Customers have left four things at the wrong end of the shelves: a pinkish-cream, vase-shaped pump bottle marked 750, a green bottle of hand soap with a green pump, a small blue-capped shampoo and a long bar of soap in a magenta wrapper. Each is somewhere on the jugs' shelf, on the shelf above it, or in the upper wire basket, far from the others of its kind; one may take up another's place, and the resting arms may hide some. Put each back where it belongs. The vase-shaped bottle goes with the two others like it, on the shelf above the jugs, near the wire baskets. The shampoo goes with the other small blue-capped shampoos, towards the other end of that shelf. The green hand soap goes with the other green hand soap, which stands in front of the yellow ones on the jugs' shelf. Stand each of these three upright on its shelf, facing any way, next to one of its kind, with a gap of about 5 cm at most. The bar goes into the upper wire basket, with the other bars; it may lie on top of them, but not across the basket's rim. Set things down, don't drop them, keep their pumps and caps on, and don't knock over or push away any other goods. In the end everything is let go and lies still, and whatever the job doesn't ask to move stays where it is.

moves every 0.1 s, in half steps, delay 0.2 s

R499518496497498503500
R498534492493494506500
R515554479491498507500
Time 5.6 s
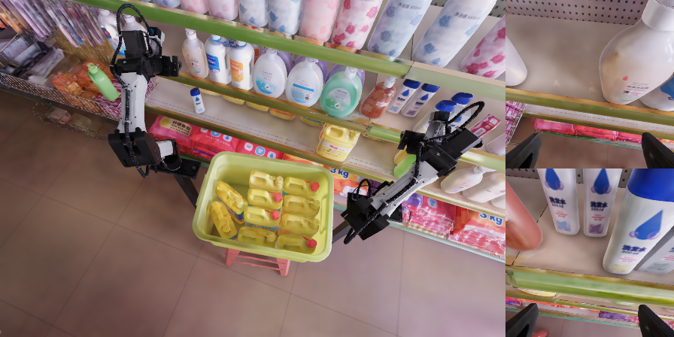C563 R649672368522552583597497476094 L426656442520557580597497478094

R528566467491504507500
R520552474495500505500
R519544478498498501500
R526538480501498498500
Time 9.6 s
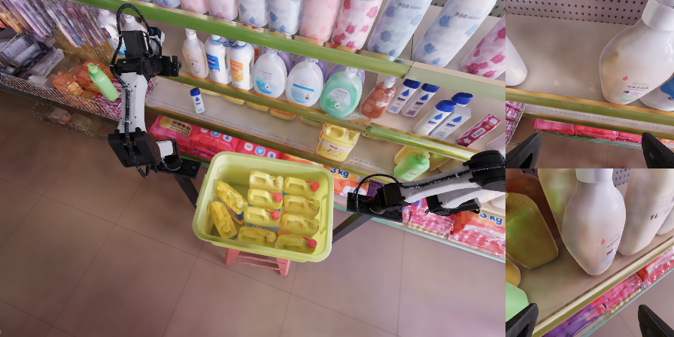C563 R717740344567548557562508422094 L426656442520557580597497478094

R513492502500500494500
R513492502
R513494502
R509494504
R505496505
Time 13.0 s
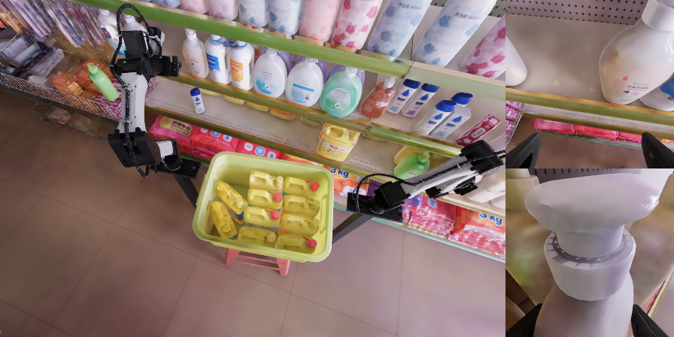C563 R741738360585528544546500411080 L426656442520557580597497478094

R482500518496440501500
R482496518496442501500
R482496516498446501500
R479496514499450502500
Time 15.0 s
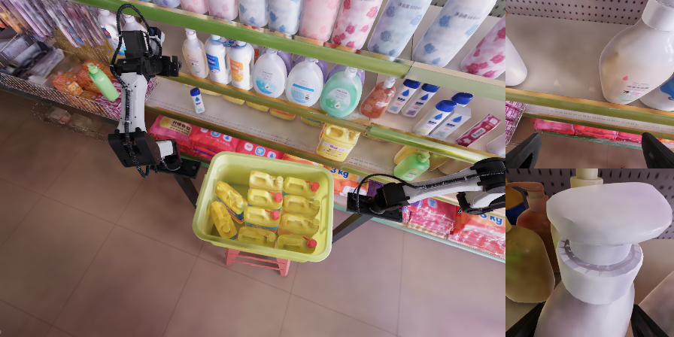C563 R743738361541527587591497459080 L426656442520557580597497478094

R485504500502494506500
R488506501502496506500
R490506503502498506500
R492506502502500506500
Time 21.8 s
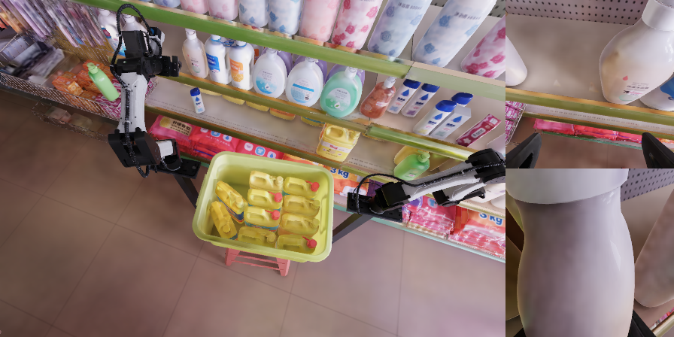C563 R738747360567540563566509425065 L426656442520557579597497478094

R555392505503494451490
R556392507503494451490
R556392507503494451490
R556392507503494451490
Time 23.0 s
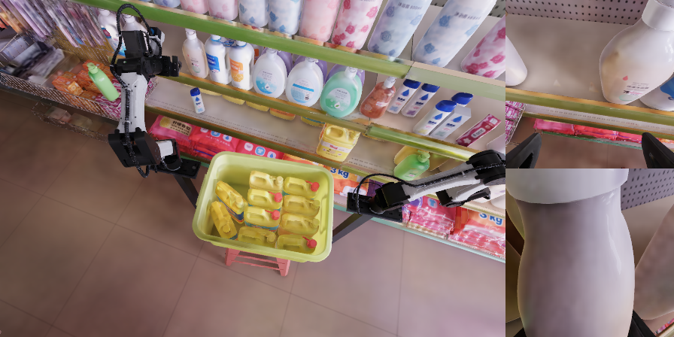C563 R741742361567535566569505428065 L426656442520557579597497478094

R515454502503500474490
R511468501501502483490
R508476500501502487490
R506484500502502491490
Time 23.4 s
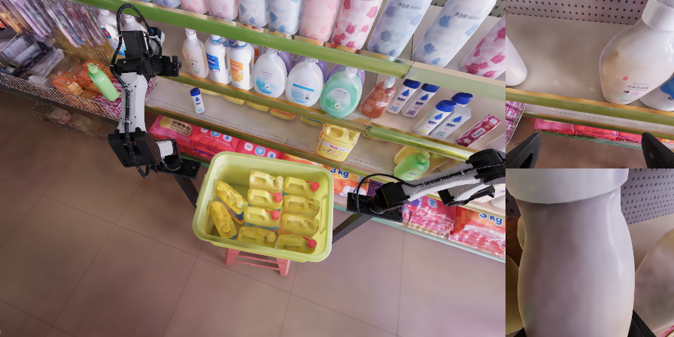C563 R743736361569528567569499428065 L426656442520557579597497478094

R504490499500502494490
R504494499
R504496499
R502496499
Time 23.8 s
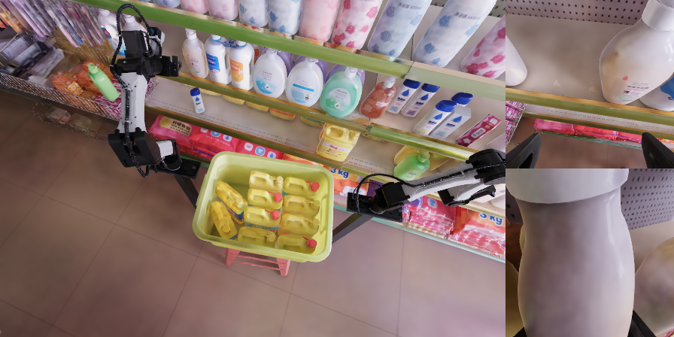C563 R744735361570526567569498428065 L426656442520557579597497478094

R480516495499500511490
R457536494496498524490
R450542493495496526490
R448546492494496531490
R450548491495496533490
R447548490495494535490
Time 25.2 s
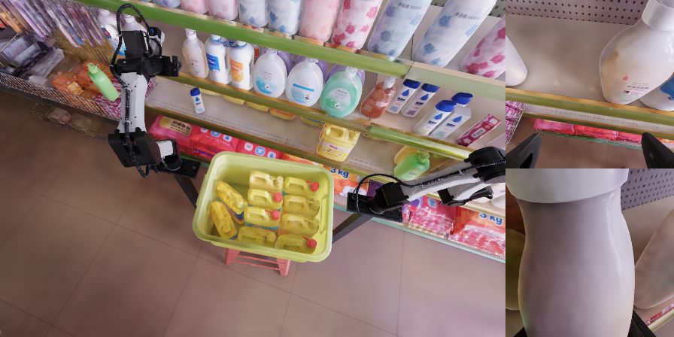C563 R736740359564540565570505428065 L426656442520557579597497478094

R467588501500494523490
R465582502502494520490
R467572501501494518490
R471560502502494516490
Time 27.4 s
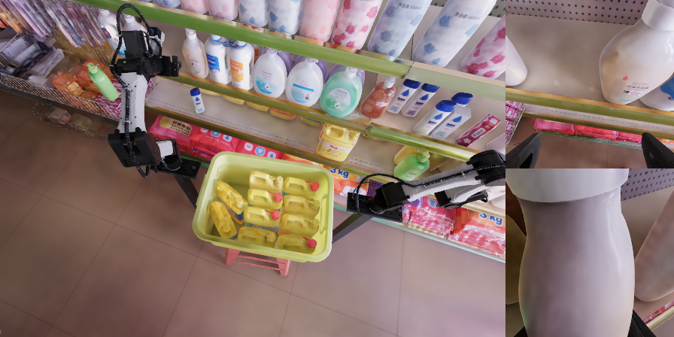C563 R735746358563542565570506428065 L426656442520557579597497478094

R489518499498500509490
R487522498499502511490
R484528496498502513490
R484528496498502513490
R484528496498502513490
R484528496498502513490
R484528496498502513490
R484528496498502513490
R484526496498502513490
R484526496497502511490
R486526496499502511490
R486526496499502511490
R486524496499502511490
R486524496497502511490
R487524498497502511490
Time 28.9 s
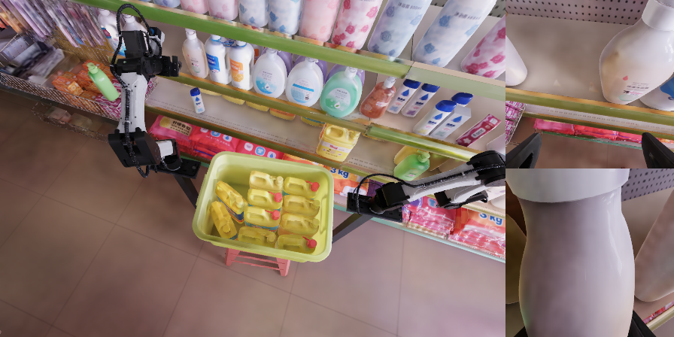C563 R735746358563541565570506429065 L426656442520557579597497478094

R487524498497502511527
R487524498497502511527
R487522498497502511523
R498502499
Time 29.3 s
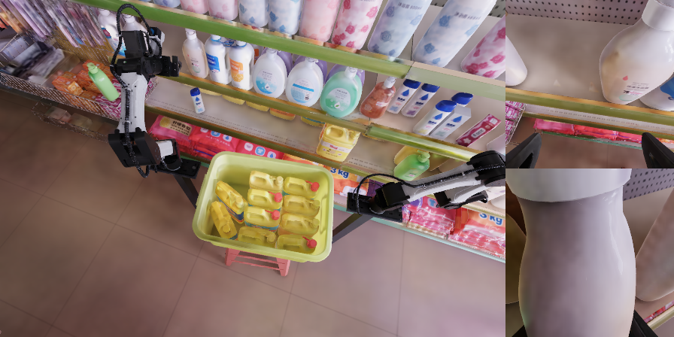C563 R734749358562544565569509428089 L426656442520557579597497478094

R506486500
R508482500500500492500
R508476500503502489500
R508470500504504484500
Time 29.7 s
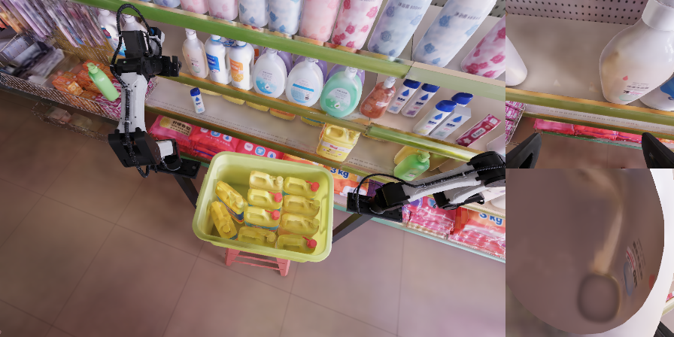C563 R733752357560548564568511428090 L426656442520557579597497478094

R511464503503504482500
R519458507504504478500
R523456506506506477500
R522456510506506477500
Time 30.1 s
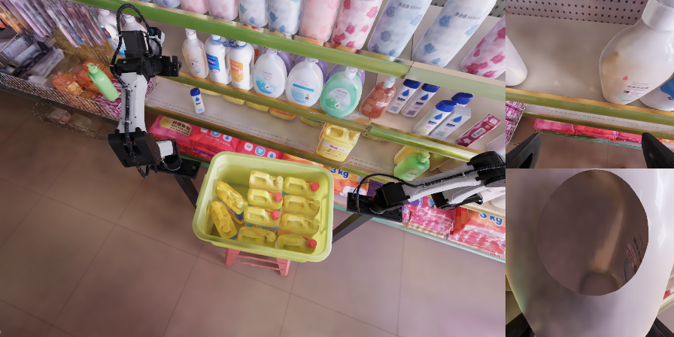C563 R732752357562547563567509427090 L426656442520557579597497478094

R520458511507506479500
R518460512507504479500
R517460510509506479500
R517462510509506479500
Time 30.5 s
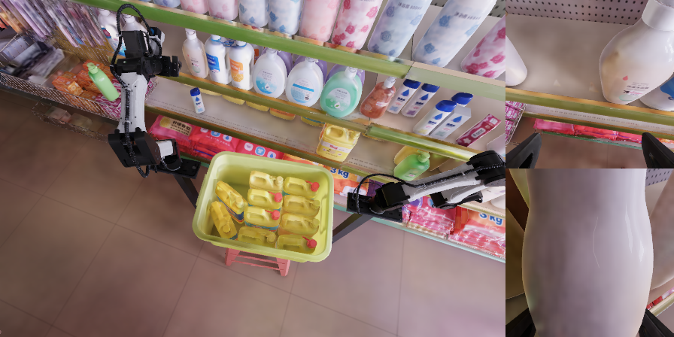C563 R734748357567542561566505425090 L426656442520557579597497478094

R515464510509506481500
R513468511508506483500
R518466512510508483500
R524462512510508483500
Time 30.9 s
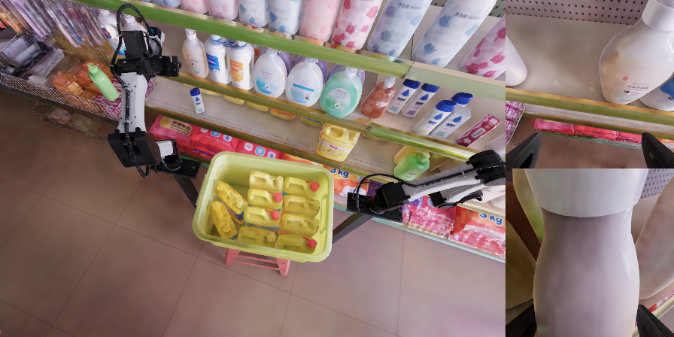C563 R735745358571537560565501424090 L426656442520557579597497478094

R525462516510506485500
R528460517510506485500
R526464518510504485500
R523466516508504485500
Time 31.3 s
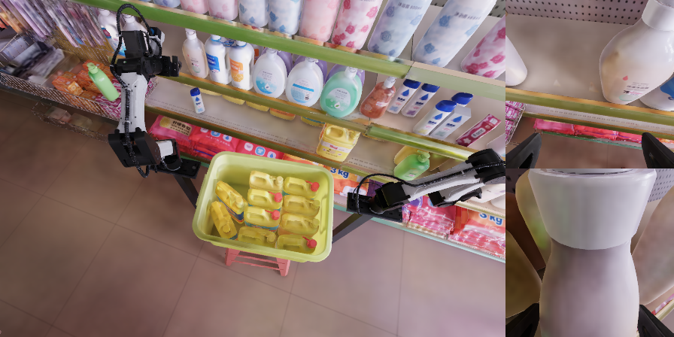C563 R736743359573534559563501422090 L426656442520557579597497478094

R520470511507502488500
R517474508507502488500
R517476508507502488500
R517474508507502488500
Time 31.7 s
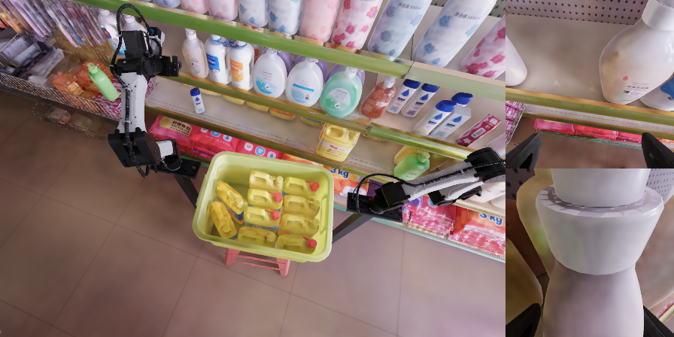C563 R737742360574533559562501422090 L426656442520557579597497478094

R517476508507500490500
R514478506506500490500
R509484504504500493500
R503492503
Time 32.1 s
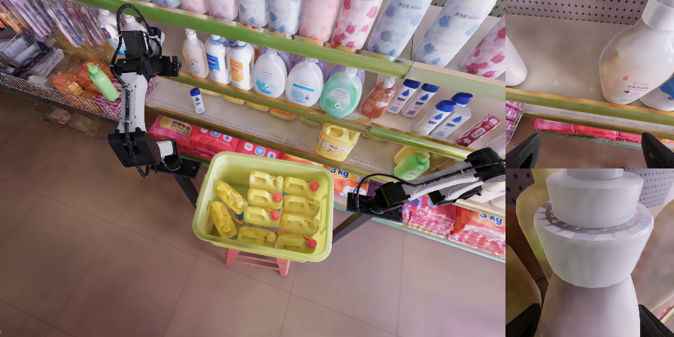C563 R739740361575529559562500421090 L426656442520557579597497478094

hold
hold
hold
hold
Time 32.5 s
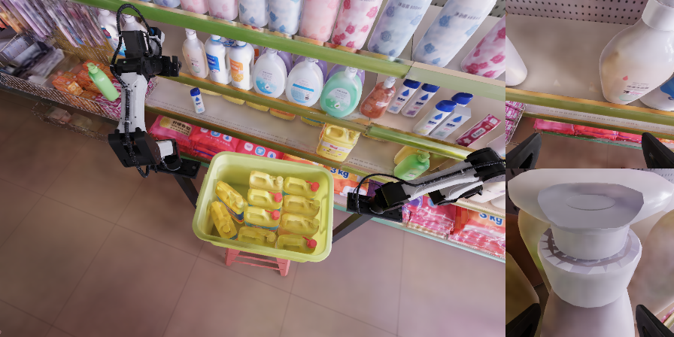C563 R739739361576527559562500421090 L426656442520557579597497478094

R500502500500500500460
R500502500500500500460
R498502501498500501460
R498502501498500501460
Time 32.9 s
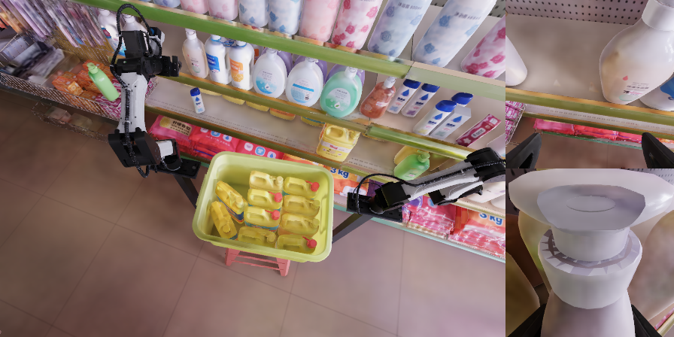C563 R740739361576527559561500421063 L426656442520557579597497478094

R498502501498500501460
R498502501498500501460
hold
hold
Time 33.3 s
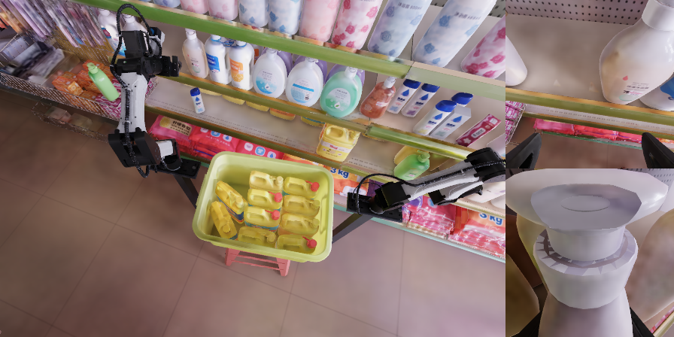C563 R740739361576527559561500421063 L426656442520557579597497478094

R495494505499492498490
R493488510498486494490
R496476507499480490490
R500464506501476487490
R503458503502474485490
R507452502503474482490
R512450497503478482490
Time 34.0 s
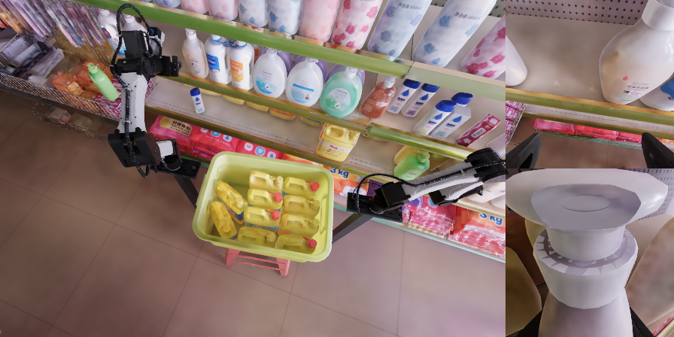C563 R739739362573526563566498425063 L426656442520557579597497478094

R517446493503484480490
R517448493503488480490
R517446495502490479490
R517446495502492479490
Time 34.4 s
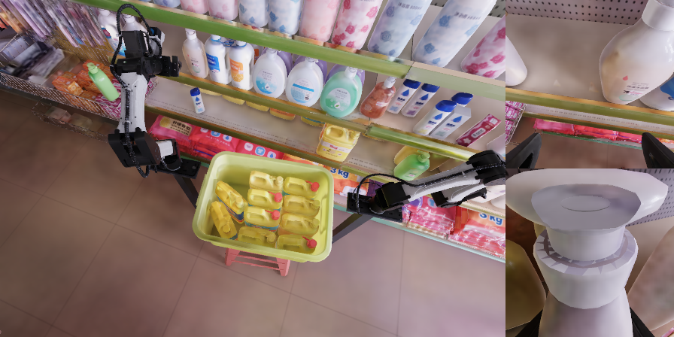C563 R739739362568526568571499429063 L426656442520557579597497478094

R517446495502494479490
R517446495502494479490
R517446493502494479490
R517448495503496480490
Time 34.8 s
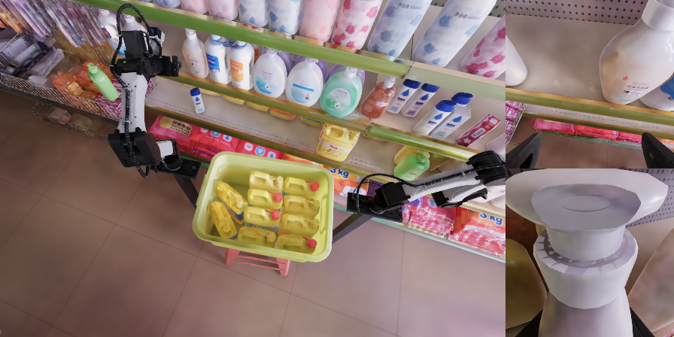C563 R739739362567526569572499430063 L426656442520557579597497478094

R518448497503498480490
R517450501503498480490
R516450506503498480490
R514452504501498483490
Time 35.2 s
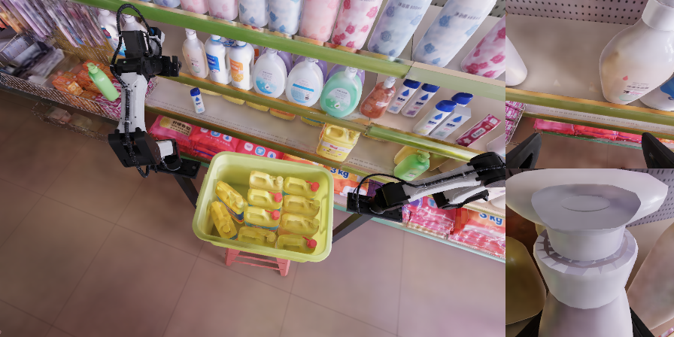C563 R739739360567526570572499431063 L426656442520557579597497478094

R511456503501498483490
R511460503502500485490
R509466502501500487490
R506478500502500491490
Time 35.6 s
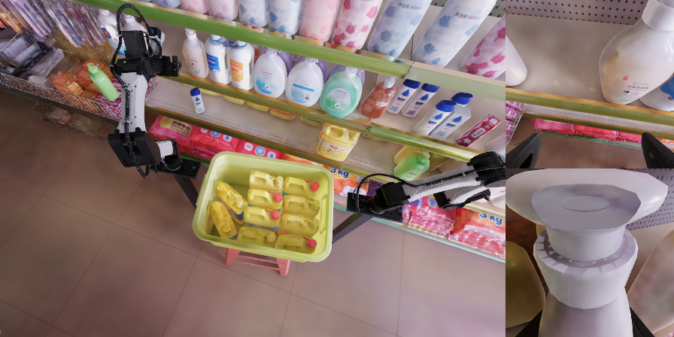C563 R740736361567523571573497432063 L426656442520557579597497478094

R504490501
hold
hold
hold
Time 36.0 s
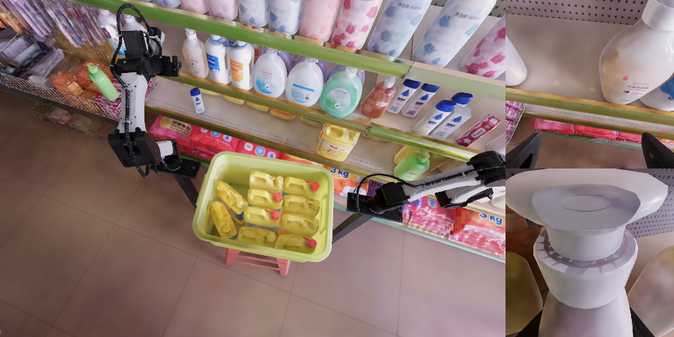C563 R741733361568520571573494432063 L426656442520557579597497478094

R493514491500512508490 L513502496503504497500
R485526483501522518490 L527504492505510495500
R470528475501524525490 L555508482507520490500
R456528469502522529490 L579508478510530485500
R460518476501516525490 L574504481510528485500
R474512460501512516490 L574502481510528485500
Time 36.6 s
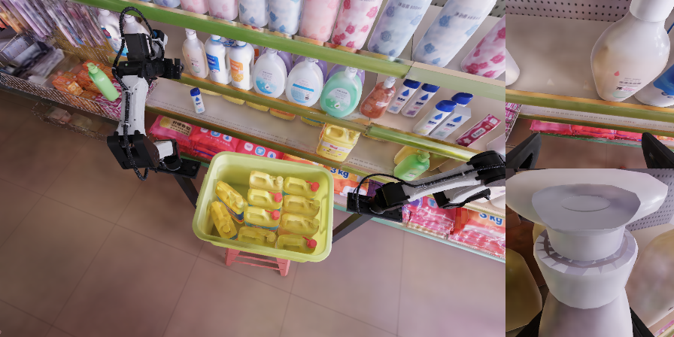C563 R738735358571525566568499427063 L432659439527556578595496470094

R483512440498508513490 L578502482510530485500
R483522419498508515490 L589506477510534483500
R476528415499504517490 L591504476512536482500
R468536424499500519490 L591502476511536480500
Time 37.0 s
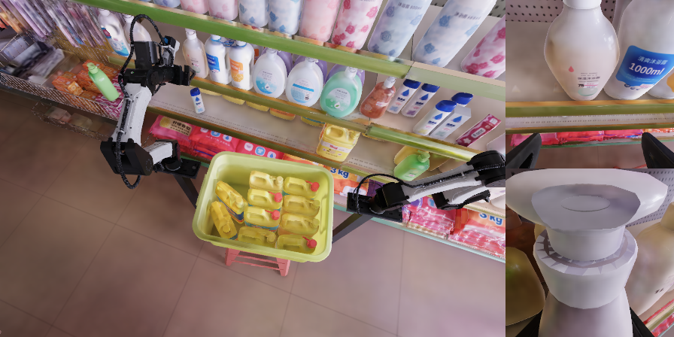C563 R737732351574524563565499424063 L444661435542553574589492455094

R460542439500494521490 L591500476511536480500
R463540444499490519490 L590498474511536480500
R470536444501490516490 L590496472511536480500
R458538447502488522490 L590502474509534481500
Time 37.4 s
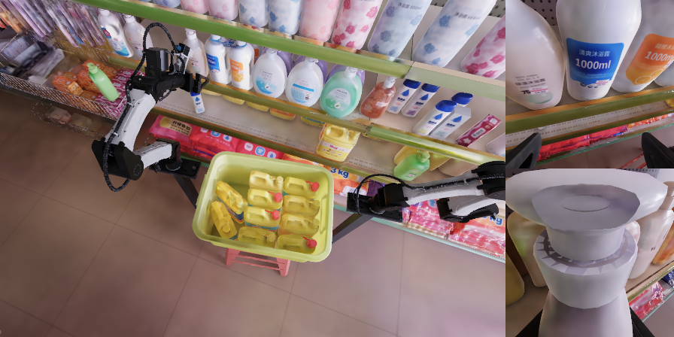C563 R738732336577524559562497421063 L458664431558548566578488439094

R449540452506488527490 L591508476507534481500
R450538477508488527490 L565504486506524484500
R434522494511486530490 L565502486506524484500
R416506505514484534490 L571498480508528483500
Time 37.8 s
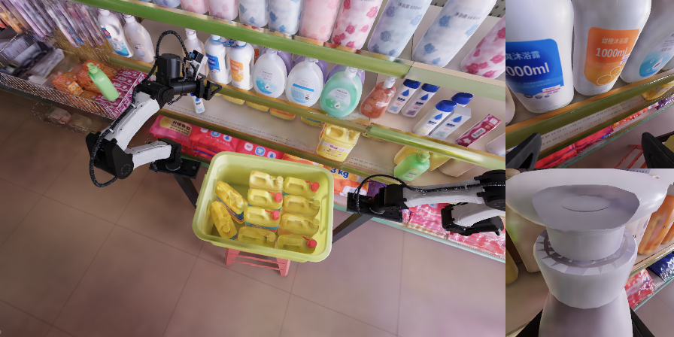C563 R735732324577526558561497421063 L470668427572543555565485426094

R404486513518482534490 L586502467508534483500
R399476516520480534490 L590506464507536481500
R399480525522482535490 L589504462509536481500
R396486536524480539490 L589500460509536479500
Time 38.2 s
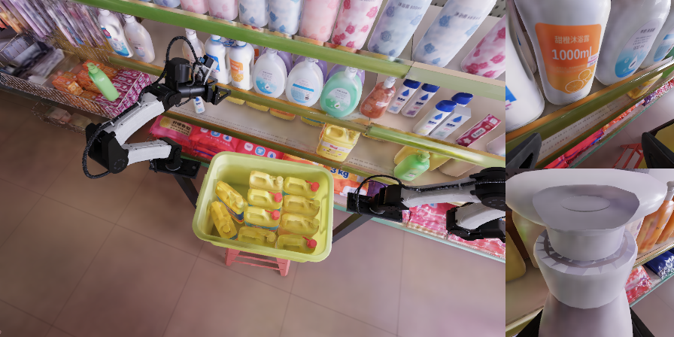C563 R730723321575527560563496422063 L481670422581538544553484417094

R392492543527480542490 L586496459510534478500
R393492547531482543490 L586494457510534476500
R391492548533482543490 L584496453510534476500
R393494547533484543490 L581496454510532476500
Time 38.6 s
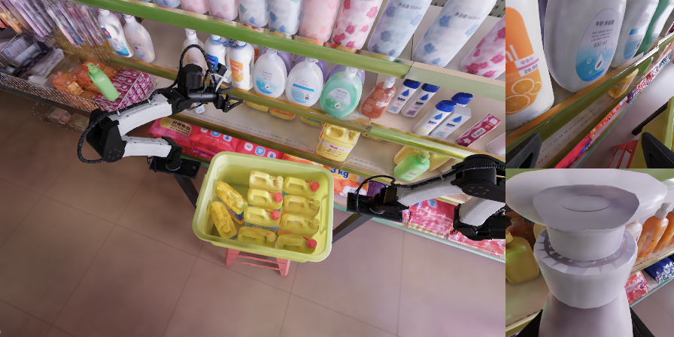C563 R723711321573527562566495425063 L494673416590532530536484408094

R393490549535484542490 L579494450510532476500
R394488551535484542490 L579494448510534476500
R394490553537484542490 L576494447510532476500
R400484551538484539490 L575486450509532474500
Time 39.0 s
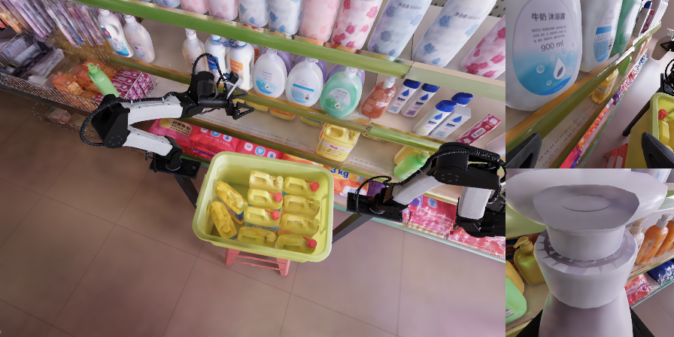C563 R715699322572527564567496426063 L507676409596525515519485403094

R406480550538484537490 L575478448511532474500
R421496545538484539490 L554472462510524476500
R422490547539486537490 L557470459509524474500
R422478547539486535490 L565466457511524472500
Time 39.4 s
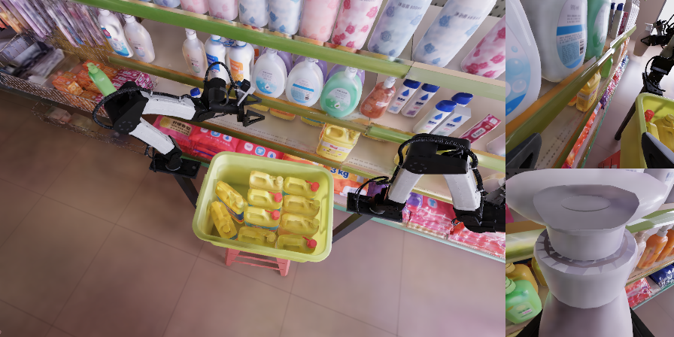C563 R706690324571526565568496427063 L518680402598519501504486401094

R418458546538486531490 L576474447511530472500
R413448552539486528490 L580476444511530472500
R413448554541484528490 L580472444510530470500
R412454556544486531490 L575474443510528470500
